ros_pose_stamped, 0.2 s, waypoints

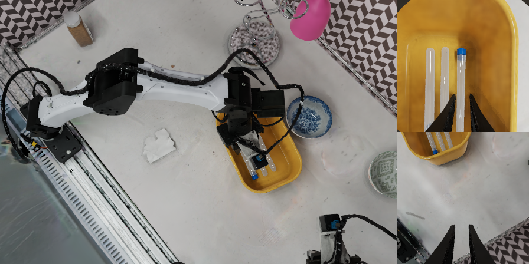R 292 -358 135, 18 26 -95, 81 -58 -1, 25. L 350 -73 25, -15 -39 -91, -96 29 3, 25. Camera 148 -133 900, 16 19 -97, 76 -65 0
right_pose: {position: {x: 0.2918, y: -0.3578, z: 0.1346}, orientation: {x: -0.879, y: -0.449, z: -0.140, w: 0.077}}
right_gripper: {position: 0.0251}
left_pose: {position: {x: 0.3497, y: -0.0727, z: 0.0247}, orientation: {x: 0.583, y: -0.784, z: 0.115, w: 0.179}}
left_gripper: {position: 0.0249}

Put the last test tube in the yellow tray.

right_gripper: {position: 0.0247}
left_pose: {position: {x: 0.3521, y: -0.0697, z: 0.0866}, orientation: {x: 0.590, y: -0.780, z: 0.120, w: 0.174}}
left_gripper: {position: 0.0252}
